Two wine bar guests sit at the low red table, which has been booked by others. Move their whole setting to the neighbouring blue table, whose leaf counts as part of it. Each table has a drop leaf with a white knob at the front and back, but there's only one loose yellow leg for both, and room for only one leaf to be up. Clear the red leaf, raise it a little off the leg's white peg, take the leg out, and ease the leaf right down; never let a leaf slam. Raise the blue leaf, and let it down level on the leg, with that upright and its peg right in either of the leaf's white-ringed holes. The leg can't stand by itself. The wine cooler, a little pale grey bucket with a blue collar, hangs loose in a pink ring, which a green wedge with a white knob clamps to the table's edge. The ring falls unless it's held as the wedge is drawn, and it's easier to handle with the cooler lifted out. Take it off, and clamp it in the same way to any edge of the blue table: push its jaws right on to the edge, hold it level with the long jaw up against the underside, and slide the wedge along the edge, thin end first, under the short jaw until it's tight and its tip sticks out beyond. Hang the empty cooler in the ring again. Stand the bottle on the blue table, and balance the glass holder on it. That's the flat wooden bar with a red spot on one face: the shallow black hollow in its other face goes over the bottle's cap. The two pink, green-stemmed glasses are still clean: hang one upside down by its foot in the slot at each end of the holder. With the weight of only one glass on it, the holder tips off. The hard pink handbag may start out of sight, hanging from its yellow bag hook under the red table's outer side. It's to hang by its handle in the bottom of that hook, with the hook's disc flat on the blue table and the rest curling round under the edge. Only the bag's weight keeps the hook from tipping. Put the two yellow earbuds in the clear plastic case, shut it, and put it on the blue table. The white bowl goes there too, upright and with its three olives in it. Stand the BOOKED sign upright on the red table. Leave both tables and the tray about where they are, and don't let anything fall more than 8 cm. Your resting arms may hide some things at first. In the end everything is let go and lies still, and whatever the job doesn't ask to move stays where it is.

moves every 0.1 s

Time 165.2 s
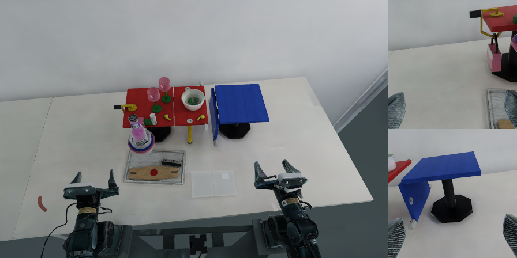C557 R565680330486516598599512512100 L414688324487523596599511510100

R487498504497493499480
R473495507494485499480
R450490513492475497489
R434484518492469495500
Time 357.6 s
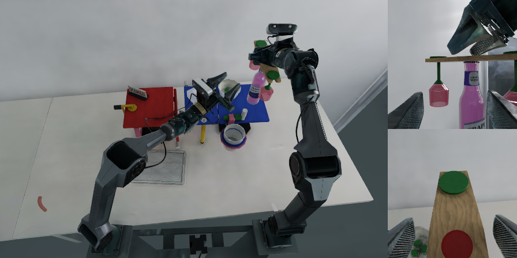C557 R561627406494555584600501506080 L533644391575465557561499420064

R500488481497500500500
R500485480
R500491486
R500498492497500500500
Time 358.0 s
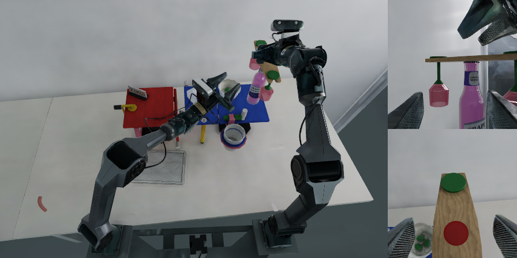C557 R561622401494554584600501506080 L533644391575465557561499420064

R499504497497500500500
R499506499497499500500
R499507499497499500500
R499507499497500500500
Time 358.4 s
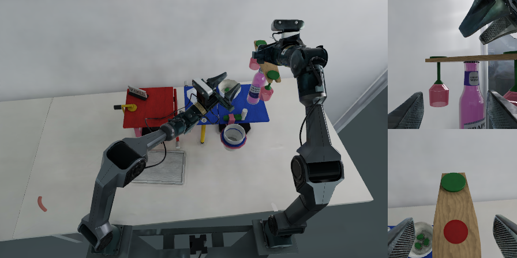C557 R561621401494555584600500507080 L533644391575465557561499420064

R499506500497500500500
R499505500
R499504501
R499503501
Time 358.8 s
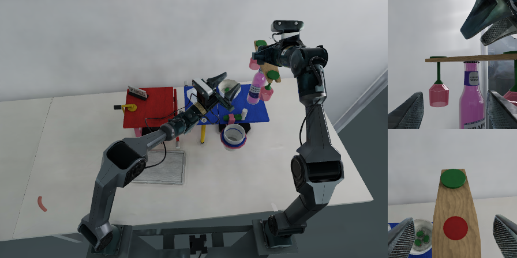C557 R562622400494556583600500507080 L533644391575465557561499420064

R499502502
R500502501
hold
hold
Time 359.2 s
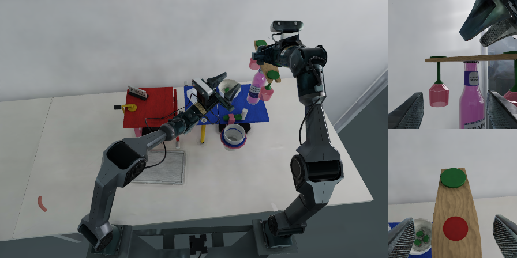C557 R562623401494557582600500507080 L533644391575465557561499420064

hold
R504497489501501503500 L487504503496498504524
R510495479501503505500 L473509505491495508524
R518493460502506508500 L450517507484490513513
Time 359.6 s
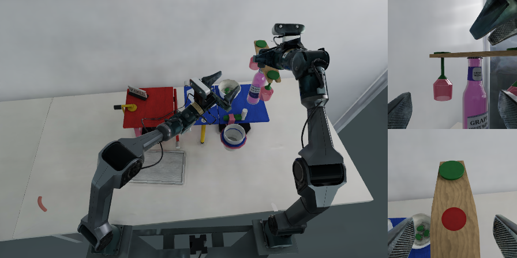C557 R563624397494558581600503506080 L529645392575472561563498422087

R525488446505509511500 L433523509479487517500
R530496435506511511500 L420528508476483518500
R533505431505513510500 L414531506474481518500
R535523436503513505500 L412534502475480516500
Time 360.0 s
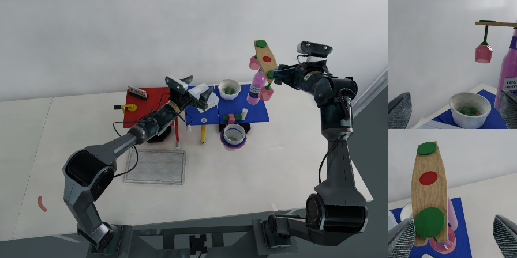C557 R573624376498555583599513494080 L503652393564502577577493436088

R535536442501514502500 L412535500475480515500
R535547449499514498500 L411535496476479514500
R535553453498513495500 L411534494477478513500
R536555454498514493500 L410533491478477512500
